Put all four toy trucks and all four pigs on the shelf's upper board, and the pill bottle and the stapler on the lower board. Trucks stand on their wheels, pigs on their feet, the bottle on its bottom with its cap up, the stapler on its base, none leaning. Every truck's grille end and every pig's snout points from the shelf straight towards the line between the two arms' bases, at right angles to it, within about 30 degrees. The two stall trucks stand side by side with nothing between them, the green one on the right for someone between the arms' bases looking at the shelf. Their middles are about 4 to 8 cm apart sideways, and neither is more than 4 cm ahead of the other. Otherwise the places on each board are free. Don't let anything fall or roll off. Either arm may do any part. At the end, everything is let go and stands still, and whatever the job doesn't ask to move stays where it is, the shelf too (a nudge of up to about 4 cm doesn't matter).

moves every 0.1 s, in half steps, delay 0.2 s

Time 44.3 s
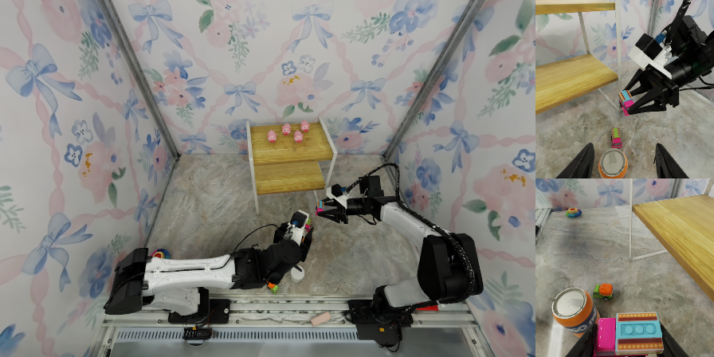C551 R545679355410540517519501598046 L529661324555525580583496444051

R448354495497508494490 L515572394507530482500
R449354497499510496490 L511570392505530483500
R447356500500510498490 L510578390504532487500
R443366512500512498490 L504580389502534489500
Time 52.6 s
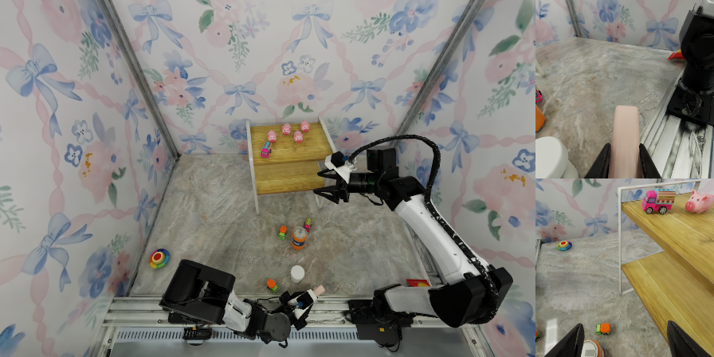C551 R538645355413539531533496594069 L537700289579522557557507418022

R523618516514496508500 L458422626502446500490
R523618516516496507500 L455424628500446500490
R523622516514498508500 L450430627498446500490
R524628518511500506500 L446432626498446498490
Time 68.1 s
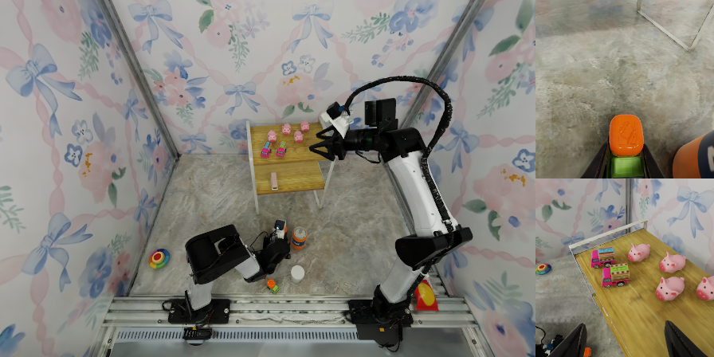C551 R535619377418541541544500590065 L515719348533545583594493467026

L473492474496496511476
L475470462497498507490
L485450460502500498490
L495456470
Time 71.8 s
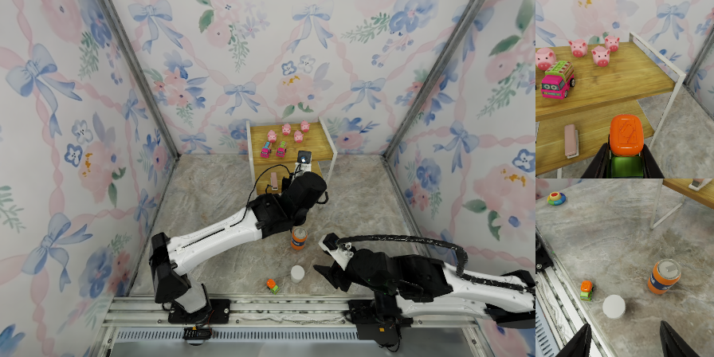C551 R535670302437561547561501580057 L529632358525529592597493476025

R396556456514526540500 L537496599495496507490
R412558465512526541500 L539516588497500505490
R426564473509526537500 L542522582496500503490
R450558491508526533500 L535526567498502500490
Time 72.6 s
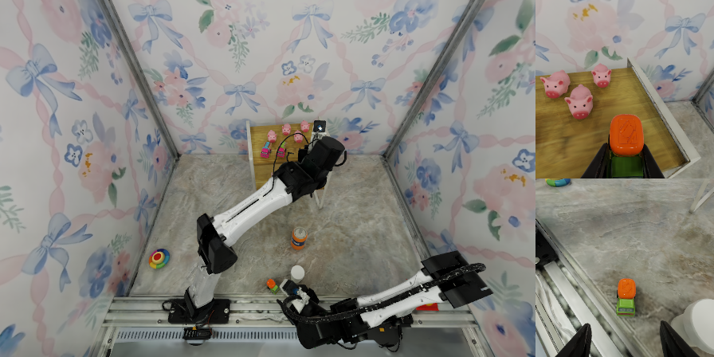C551 R512702287438554557566496575057 L539629381518530594598493483025

R506502513506512511500 L513516528503504495490
R508492513506510511500 L511526524500502500490
R509490515508510509500 L506526523
R511492514507510507500 L508522521
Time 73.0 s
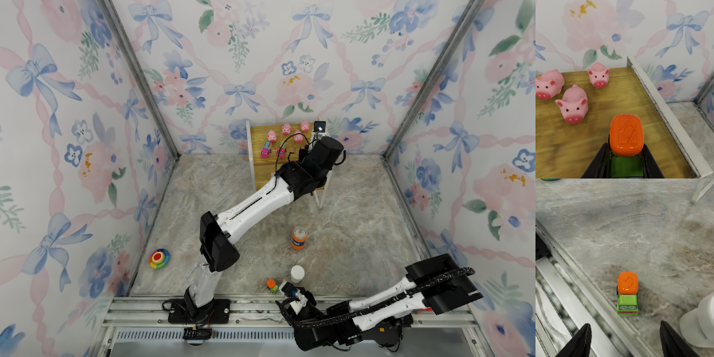C551 R511708287439553559568497573057 L540631385518530594598493483025

R511492514507510507500 L508520519
R510494512507508505500 L507506517
R508494509505506503500 L507504515
R503494504503504504500 L507506515
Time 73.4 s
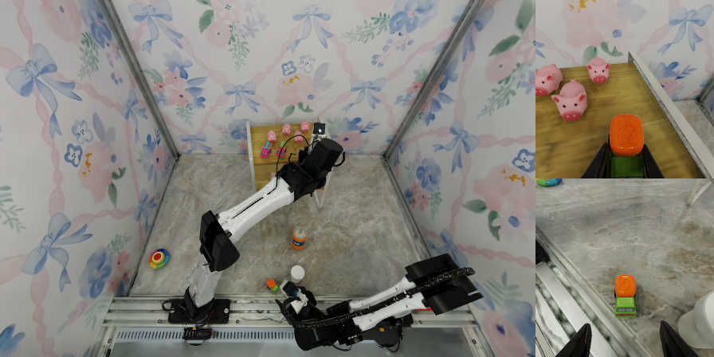C551 R512707288439551561570498572057 L540634385517531594598493484025

R500496502 L506508513
L508510509
L507510505
L504506501
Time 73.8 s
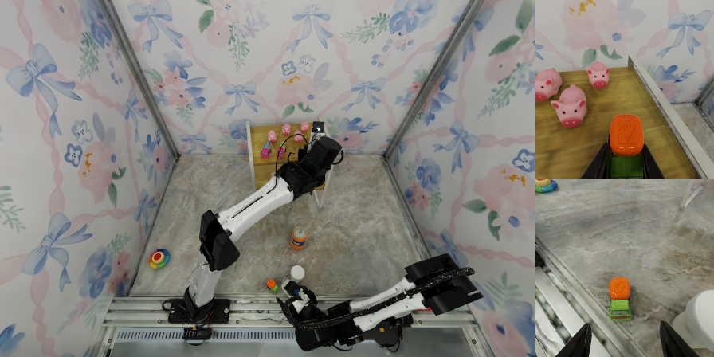C551 R512707289440549563571498570057 L540634387518529594598492483025

hold
hold
hold
R482508499497496505500 L498500500498500502529
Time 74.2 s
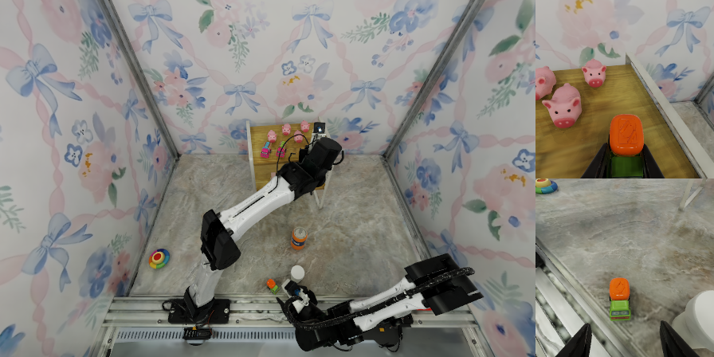C551 R512706289440548563572498570057 L541635387519530594598492482025

R462514501494494511500 L498500500500500502529
R457528508496494509500 L492496489499498504525
R460536514496492503500 L486492478497496507500
R464534515498492500500 L481478463497496507500
R466528512498490500500 L476460449497496507500
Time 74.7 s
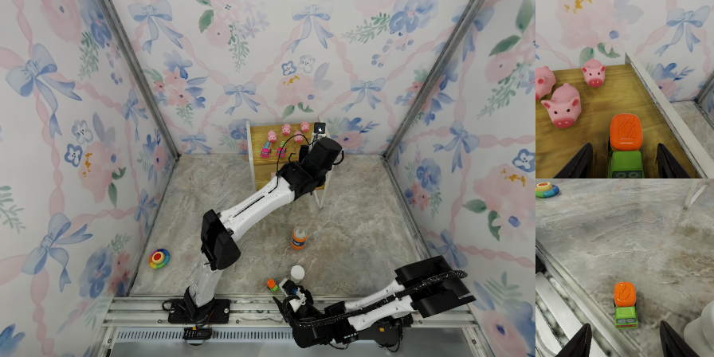C551 R509709291438547563572501570057 L541635387519530593598493482053

R469528510500492498500 L474426425504498499500
R474528511502492498500 L470392406508502490500
R481524510501494496500 L462380393514508485500
R485520509501494494500 L453386389517512485500
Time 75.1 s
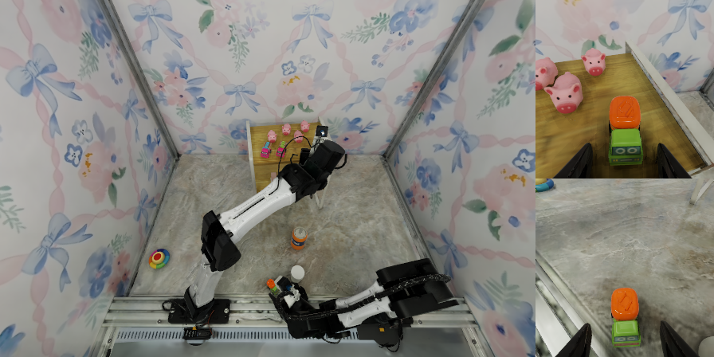C551 R506714294438547563572501570057 L541637384517534592598499482053

R489512504501494494500 L448420404513510492500
R488510500499494496500 L457446421511510496500
R489508498499494496500 L473464452508504499500
R489506496500494498500 L483478475
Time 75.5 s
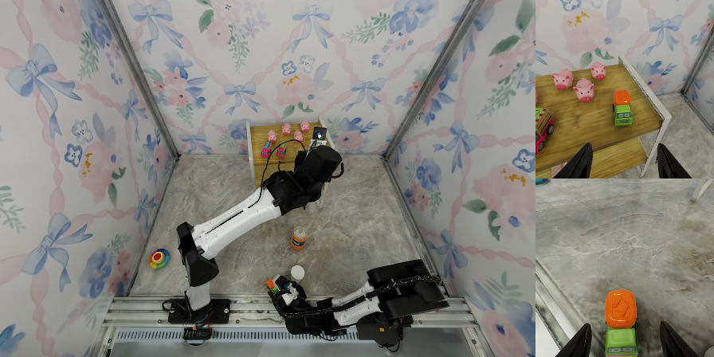C551 R505717296439548563572499570057 L536623367527528592596495474053

R489506498 L490478488506498497500
R489506498 L488478490506498497500
R491506498 L488478490506498497500
R491502498 L488478488503498495500
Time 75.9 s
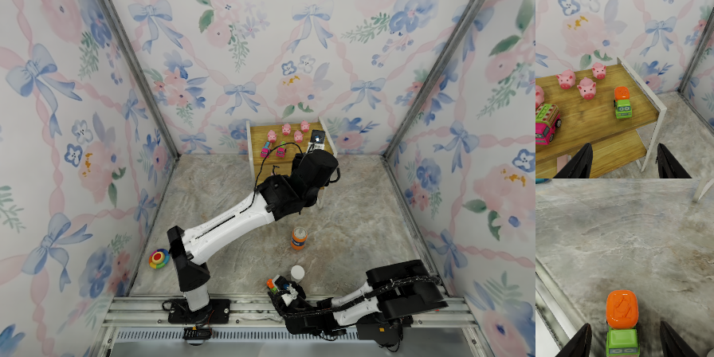C551 R505717296439548563571498570057 L535622364528528592596497471053

R493498497 L488476488503498495500
R494496499 L488478490503498495500
R496496501 L491484494
R496496501 L496492499
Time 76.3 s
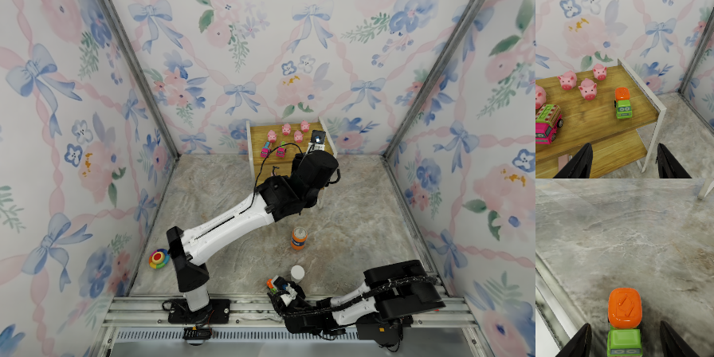C551 R505718295438549562570497572057 L534621363528526592596497472053

hold
L504504501
L504504501
L504504501
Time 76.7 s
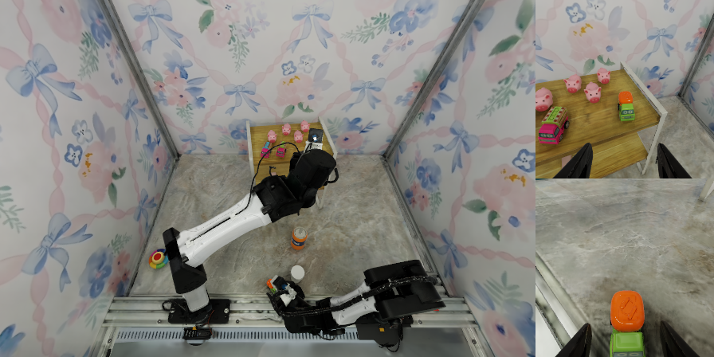C551 R504718295438549561569498572057 L533619362527525593596496473053

L504504501
L504504501
L504504501
L504504501
L504504501
L504504501
R502500502500500500460 L504504501
R502500502500500500460 L504504501
R502500502500500500462 L502504502
R502500500500500500475 L502504502
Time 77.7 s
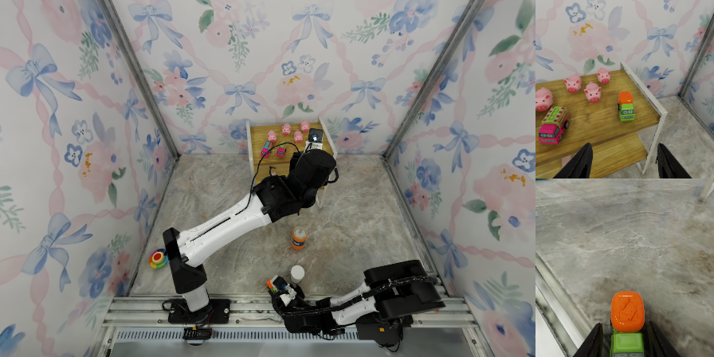C551 R504718295438549562570498572032 L533619362527525593596496473053

R514494499501502492476 L483504485498498502500
R529488501503502485476 L464504468498496502500
R531462504505504483490 L436502439498494502506
R528438509505508485490 L405490416500492500506
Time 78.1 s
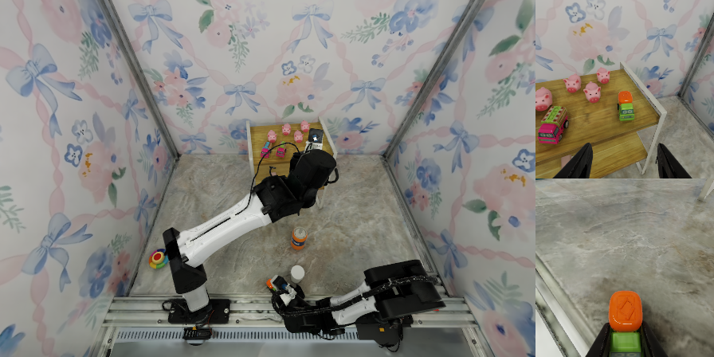C551 R505718296439549562570497572025 L533619362528525593596496473053

R519410525504514489490 L380474400503492493517
R517396539502518489490 L367474394502492491514
R528392562502522489490 L363488397503492493511
R539392578502526487490 L366502403504492497500
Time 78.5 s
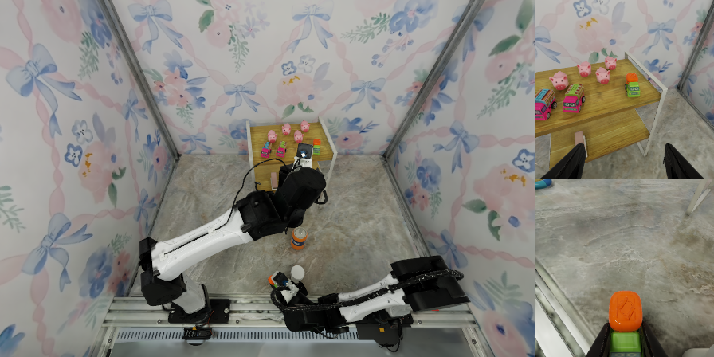C551 R505706297441550563571495570025 L523619348529525592596495472069

R548398585501526486490 L369516406506494499500
R550398582499524486490 L368520411508494501500
R551398580499524486490 L371526416510498498500
R551396578497522484490 L372528424513500495500
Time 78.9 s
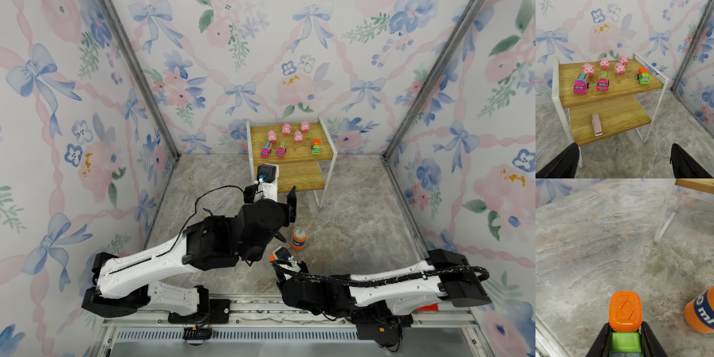C551 R507686309450549571580497559025 L505616329533520592594488469076

R551396576497520484490 L395546436515506491500
R551396576497520484490 L417556446514510489500
R552400574497518484490 L459584453512510490500
R548402574495518485490 L499604451510510490500
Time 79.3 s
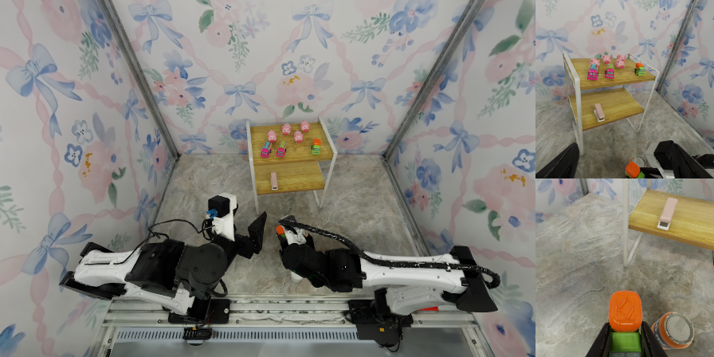C551 R512666324461549578589497546025 L488619314545512588588480457076

R544410575495518485490 L533622457508502497500
R541416578493518483490 L548622463504498497500
R543418578493516485490 L560618471502494498500
R545416577494516489490 L568622471500494500500
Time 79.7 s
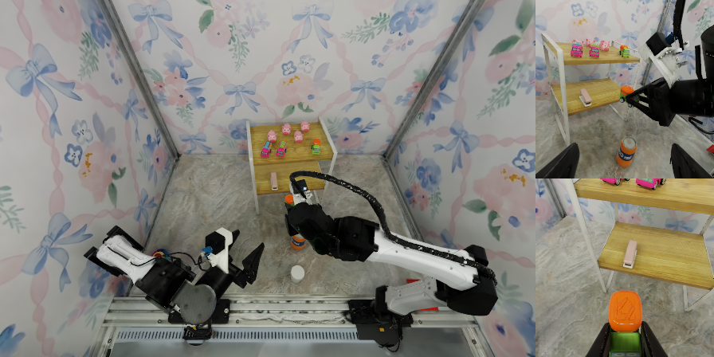C551 R518646339472548583594498533025 L490637304555506583582480447076

R538428586497516492490 L571624475501494504500
R528440597497516494490 L569624479499494504500
R513470601497512496490 L564626484496496503500
R498492600498508498490 L558626485496498501500
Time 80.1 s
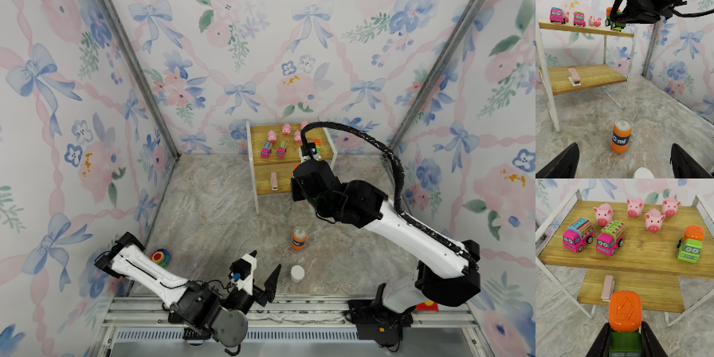C551 R524629356483547586598499520025 L501657299553507585584485448076

R493512583495504497490 L553622488494500499500
R491514573498502498490 L549618489494500499500
R492512556500502500490 L545612492494500499500
R494510546 L539610493494500499500
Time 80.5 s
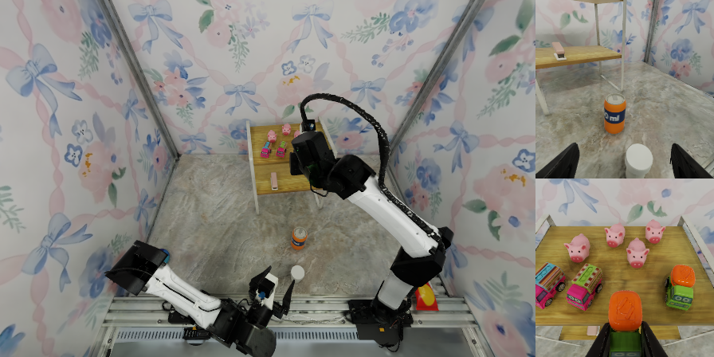C551 R525627373490548587599499511025 L512680295551509585586493449076

R492504536503500506490 L528600497496500503500
R491502530505500505490 L518588501497500505500
R492502522505498505490 L507566507499498506500
R491508516 L500556510502498512500
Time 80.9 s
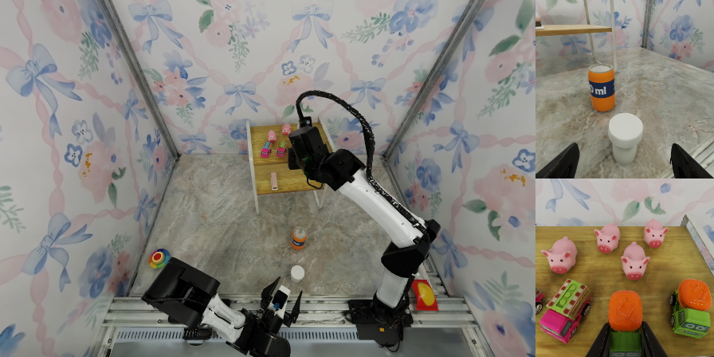C551 R525631381493549587600498509025 L518698292552512585586498448076

R494518511500498500490 L496534511504498509500
R497522507498498498490 L494518509503498508500
R498510502 L494508509
R496508501 L492506512503498508500
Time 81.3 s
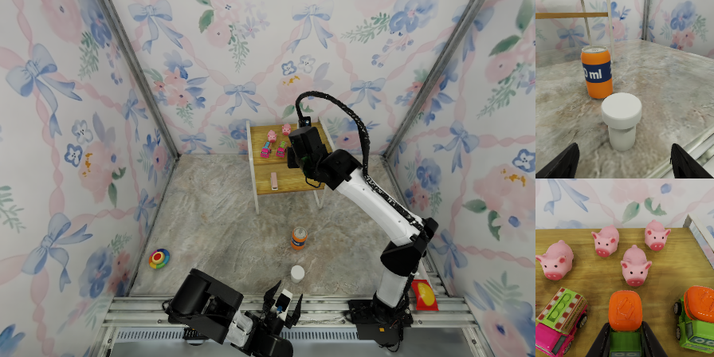C551 R525633383493548587600498509025 L520706292551514585585500448076

R496504499 L490508512504498509500
L490510512504498509500
L490510510504498509500
L491510506504498509500
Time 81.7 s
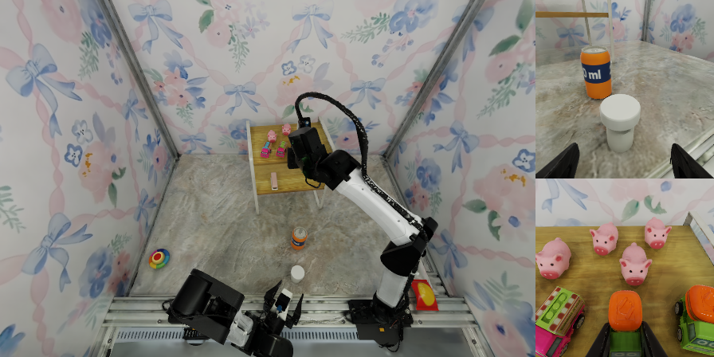C551 R525634384494549587600498508025 L520706293551513585586498449076

L492508503504500509500
L494506503503500506500
R501500496 L496502503
R501500496
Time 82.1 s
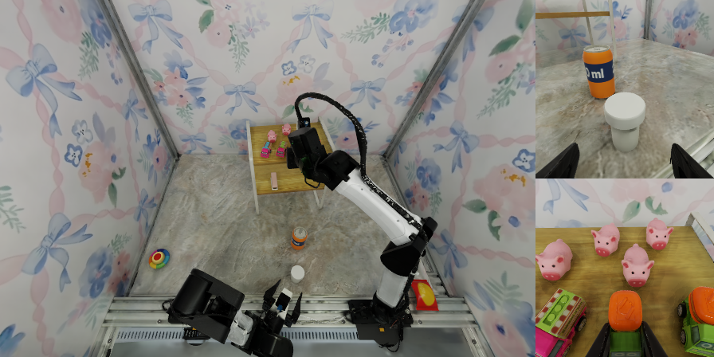C551 R525634384493548587600498509025 L519707293550514585586502449076

R501500496
R503500495
R503500495
R503500495
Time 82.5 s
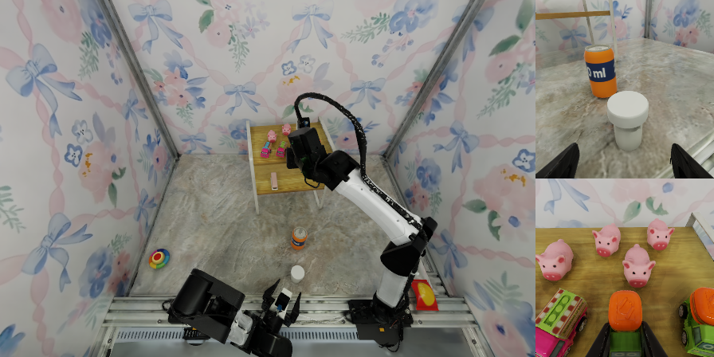C551 R525634384493548587600498509025 L518707294550514585586504449076

R504500497
hold
hold
R504500497500500498521 L511500504495502493500
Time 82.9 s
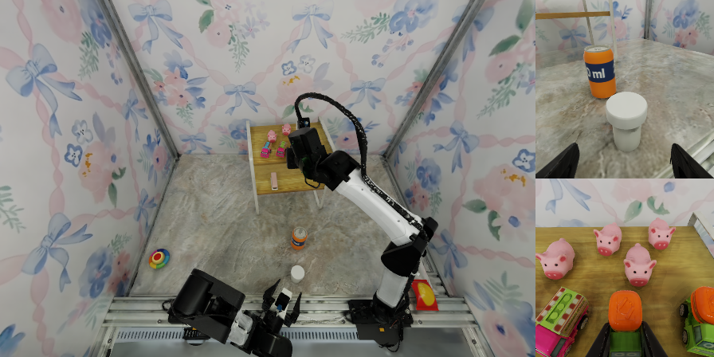C551 R524634384492548587600499510025 L519707294550514585586503449076

R504500499500500498521 L523500506491504483500
R508498488497502494518 L527506513491504485500
R513494481497504492500 L525508514494504491500
R513478473497504494500 L523506514497504494500
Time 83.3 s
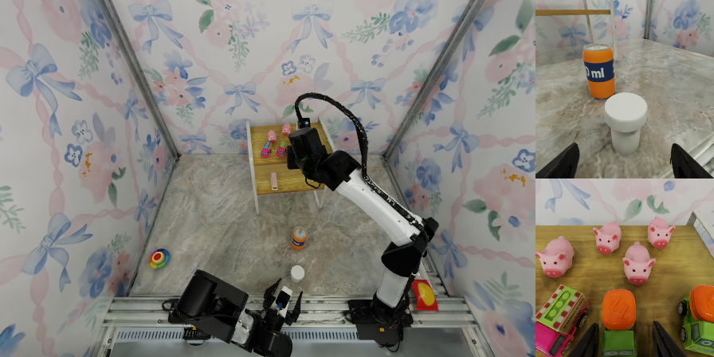C551 R525634383492549587599498510044 L520708295550514585586500449076

R515456469502506498500 L521504514
R515440459504506497500 L521506514500504498500
R516436452504508497500 L519506515
R525440434502510498500 L521506512
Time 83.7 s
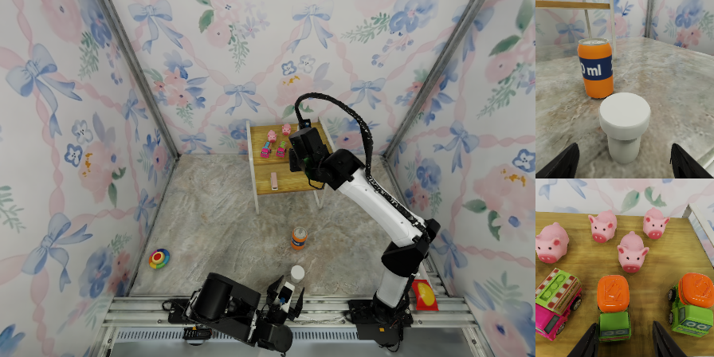C551 R527633379494553585599494511045 L522711298550514585586499449076

R534448420500512500500 L521504512499504496500
R536468420498512500500 L522504510
R542468421500512502500 L522502510501504496500
R535462437504512509500 L524500508499504496500
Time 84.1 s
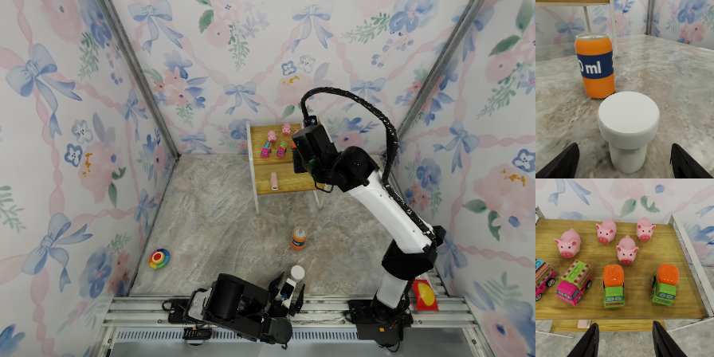C551 R528624369495553585599493511045 L523713302550515586586501450076

R523464451506510513500 L524498508499504494500
R511478473506510509500 L524496508499504494500
R504488491505508507500 L522500508499504494500
R502496502503508504500 L518500507
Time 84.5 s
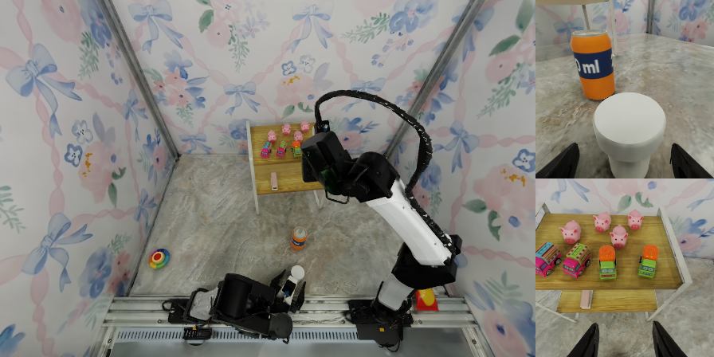C551 R533619358494553584599496510045 L524715304549515586586503450076

R501496504505508503500 L517498505499502494500
R501494504505508503500 L514496501499502496500
R501494506505508503500 L513498502
R499494504504506501500 L512496500
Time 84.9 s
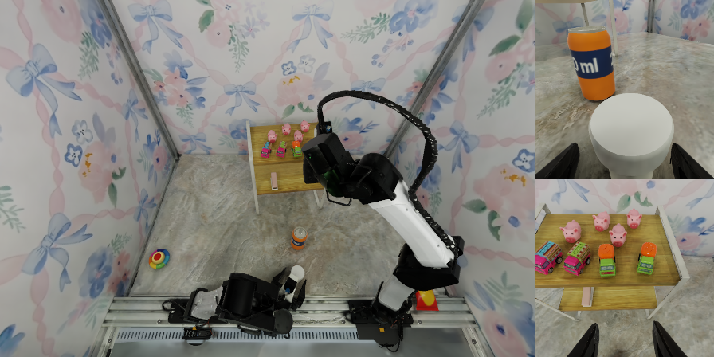C551 R533619357494553584600497509045 L525716306549515586586503450076

R497496505 L512496500
R496496503 L512494498
R495500505 L511494496
R495502505 L511494496
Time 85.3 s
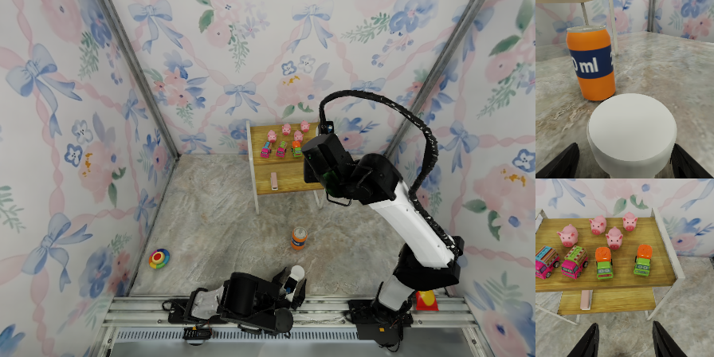C551 R534618357496552586600498506045 L525717307549515586586504450076

R494506503 L511494496
R494504503 L509496496
L506498497
hold
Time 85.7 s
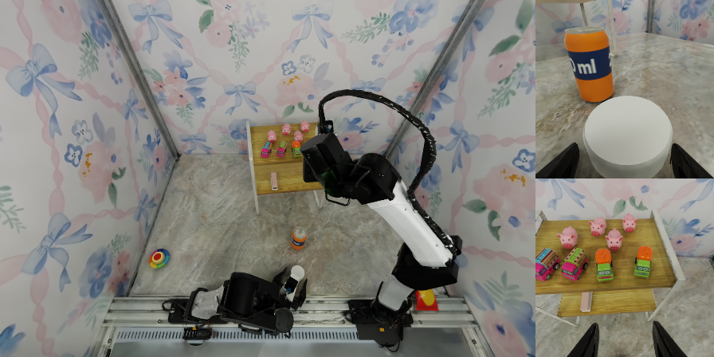C551 R533618358497551586600497505045 L526716306550515586586503449076

hold
hold
L500500500500500500460
L500500500500500500460
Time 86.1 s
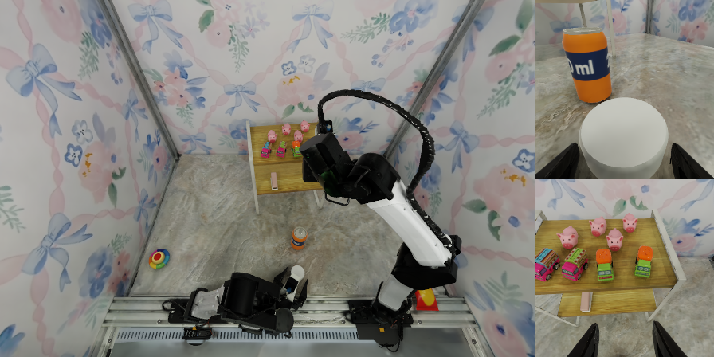C551 R533618358497551586600497505045 L527716306550515585586502449076

L500500500500500500460
L500500500500500500463
L500500500500498500464
L500500500500498500464
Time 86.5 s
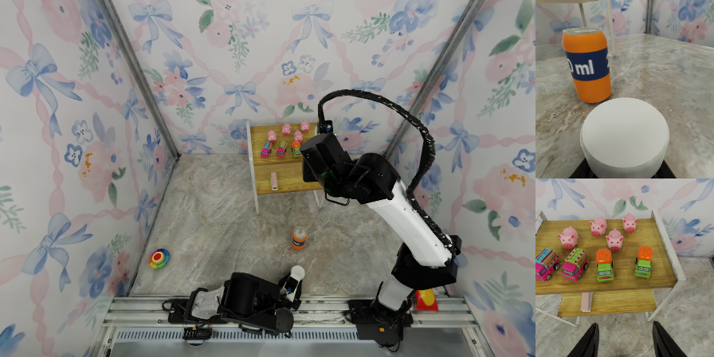C551 R533618358497551586600497505045 L527716306550515585586502449037

L500500500500498502465
hold
hold
hold
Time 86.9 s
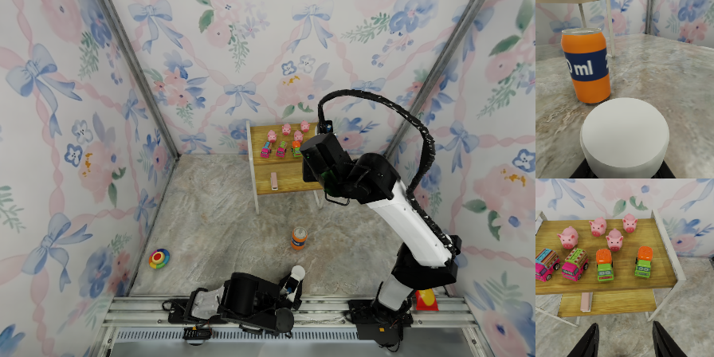C551 R533618358497551586600497505045 L527716306550514585586502449037

hold
L487494498503498508490
L479488496505496515490
L480462500507492517490
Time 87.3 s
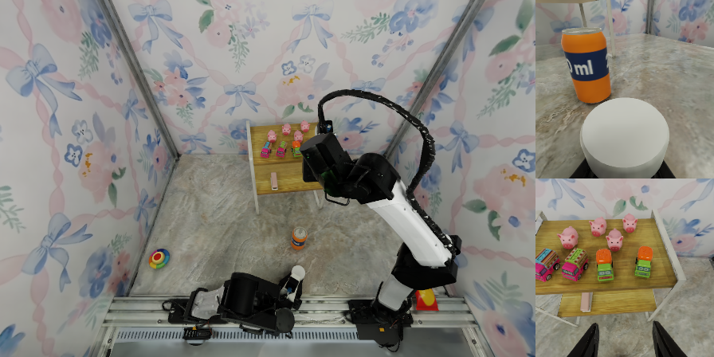C551 R533618358497551586600497505045 L527716306550515585586502449037

L486438503506488513490
L504406524507480505490
L520388543508472501490
L532378561508468499490
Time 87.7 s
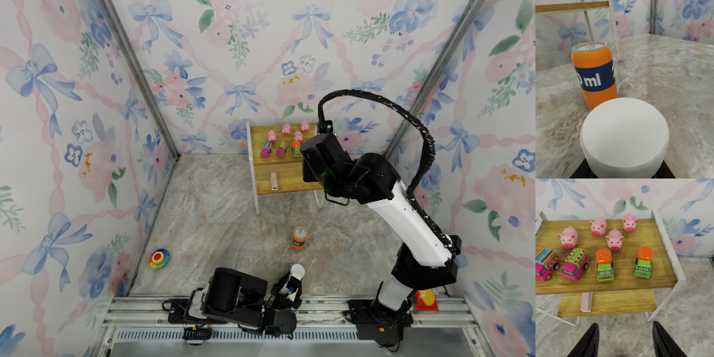C551 R533618358497551586600497505045 L526709306546515587588508452037

L528378574506466501490
L525390589503468506490
L524400599501468508490
L518422619500468510490
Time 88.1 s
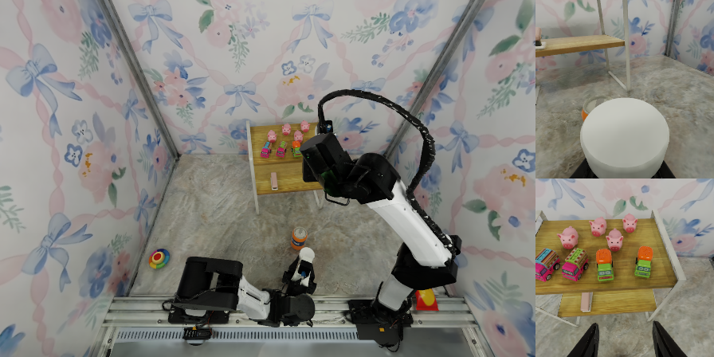C551 R533618358497551586600497505045 L533689315533511594594502467037

L512440630496468511490
L507460639494468511490
L510476641492472512490
L512488640492476512490
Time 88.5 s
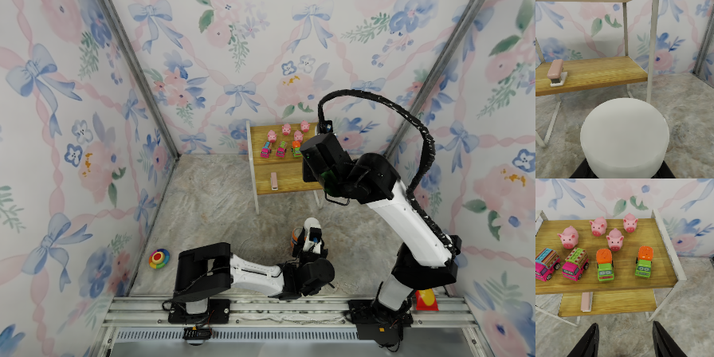C551 R533618358496551586600497506045 L535674336513510599599501487037

L511488638491480508490
L515482627492486501490
L517478617495490495490
L516486597499496492490
